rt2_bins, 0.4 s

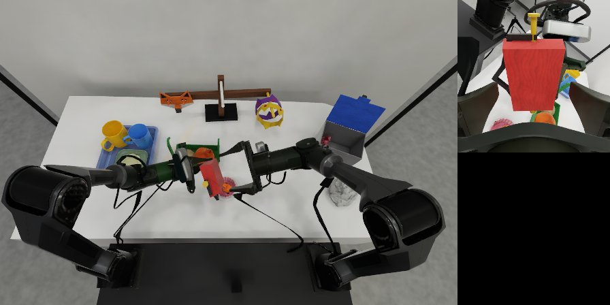R 240 -3 261, -11 92 -39, 81 31 51, 98. L 292 63 220, 40 -87 -27, 83 22 51, 3. Camera -4 5 859, 46 -1 -89, 2 -100 2

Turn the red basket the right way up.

0 141 75 128 93 80 118 1 142 167 101 189 122 164 255
